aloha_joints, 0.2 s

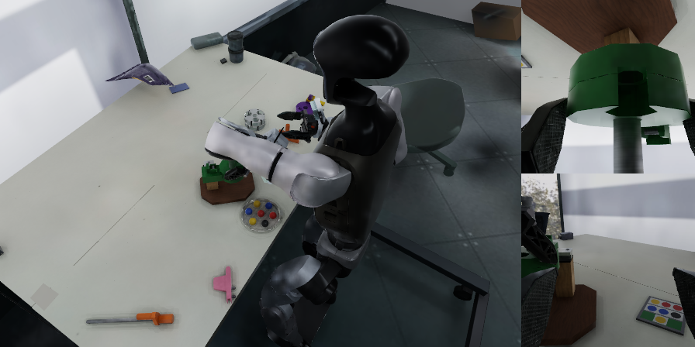R joints 13 -16 -12 4 31 -26 60, 232 -152 150, 76 62 19, 63 -78 -1, 69. L joints -103 23 -123 -30 35 57 -71, 275 34 114, 63 13 -77, -18 98 1, 68. Camera -109 506 825, 34 -54 -77, -84 -53 0
[-1.795, 0.395, -2.140, -0.522, 0.603, 0.989, -1.241, 0.81, 0.225, -0.271, -0.209, 0.066, 0.544, -0.460, 1.044, 0.83]

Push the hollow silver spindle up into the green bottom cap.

[-1.796, 0.387, -2.135, -0.502, 0.588, 0.984, -1.231, 0.66, 0.225, -0.271, -0.209, 0.066, 0.544, -0.460, 1.044, 0.83]
